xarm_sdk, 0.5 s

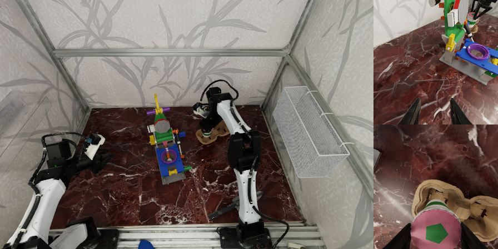R 487 -182 118, 18 18 -97, 72 -69 1, 63. L 286 253 201, 66 -56 -50, -65 -76 1, 38. Camera -121 -72 892, 63 0 -78, -1 -100 0
right.set_servo_cartesian([486.8, -182.4, 118.5, 179.7, -14.6, 46.5])
right.set_gripper_position(569)
left.set_servo_cartesian([286.2, 253.4, 201.2, 179.4, -59.8, -39.7])
left.set_gripper_position(348)

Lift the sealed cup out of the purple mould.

right.set_servo_cartesian([488.9, -182.8, 100.0, 180.1, -14.8, 45.2])
right.set_gripper_position(519)
left.set_servo_cartesian([286.2, 253.4, 201.1, 179.4, -59.7, -39.6])
left.set_gripper_position(346)
